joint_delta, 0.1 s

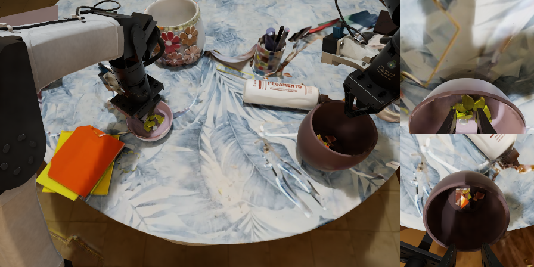R joints -2 100 93 -83 0 -36, 315 -261 168, -1 0 -100, 57 -82 0, 28. L joints -14 120 88 -59 0 -69, 374 157 31, -2 1 -100, 82 -57 -2, 23. Camera 54 6 556, 46 3 -89, 3 -100 -1

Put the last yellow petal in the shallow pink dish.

R500500500500500500501 L506470530469503503499
